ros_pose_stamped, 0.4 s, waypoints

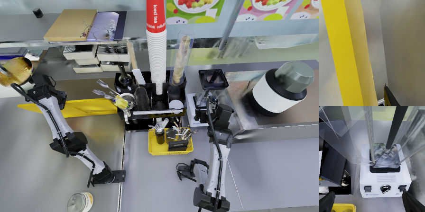R 278 -322 318, 83 -2 -56, -2 -100 1, 92. L 381 501 319, 36 35 -86, 93 -13 34, 33. Camera -85 -48 974, 53 -3 -85, -6 -100 -1
right_pose: {position: {x: 0.2777, y: -0.3222, z: 0.3179}, orientation: {x: 0.884, y: -0.008, z: 0.467, w: 0.008}}
right_gripper: {position: 0.0918}
left_pose: {position: {x: 0.3806, y: 0.5013, z: 0.3189}, orientation: {x: -0.706, y: -0.658, z: -0.261, w: 0.004}}
left_gripper: {position: 0.0333}

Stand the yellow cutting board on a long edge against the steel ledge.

right_pose: {position: {x: 0.2777, y: -0.3222, z: 0.3179}, orientation: {x: 0.884, y: -0.008, z: 0.468, w: 0.008}}
left_pose: {position: {x: 0.3977, y: 0.5210, z: 0.3331}, orientation: {x: -0.632, y: -0.710, z: -0.309, w: -0.027}}
left_gripper: {position: 0.0331}
